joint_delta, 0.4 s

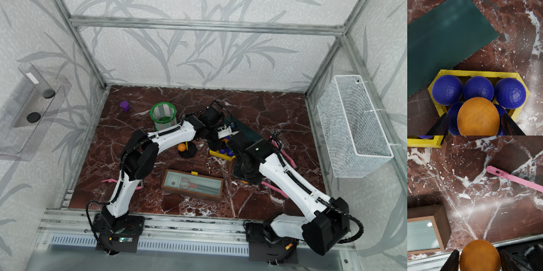R joints 38 73 64 -77 4 52, 174 -187 151, 7 -3 -100, -26 -97 1, 38. L joints -42 128 101 -32 17 27, 371 -104 69, 16 -54 -82, -96 -27 -1, 54. Camera -139 -43 972, 51 3 -86, 6 -100 0

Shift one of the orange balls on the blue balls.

R500500500500500500495 L499501499505500496499
